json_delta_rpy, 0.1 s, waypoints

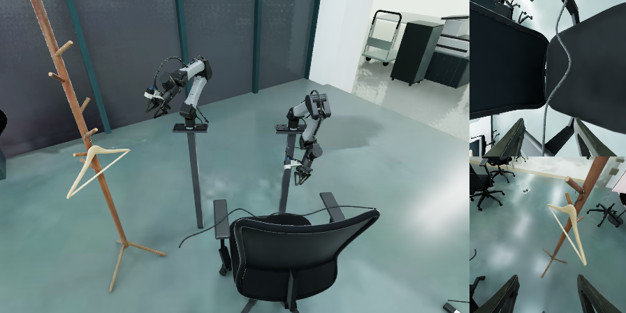R 209 -463 1094, 58 -62 -53, -70 -71 8, 69. L 364 306 772, 70 -39 -60, -68 -14 -72, 59. Camera 1544 5 1779, -81 -2 -58, -3 100 0

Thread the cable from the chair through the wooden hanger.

{"right": {"position": {"x": -8.2, "y": -21.7, "z": -2.8}, "rotation": {"roll": -2.7, "pitch": -7.0, "yaw": -7.7}}, "left": {"position": {"x": 12.8, "y": -11.6, "z": -50.2}, "rotation": {"roll": 5.9, "pitch": -6.9, "yaw": -13.6}, "grip": 0.62}}
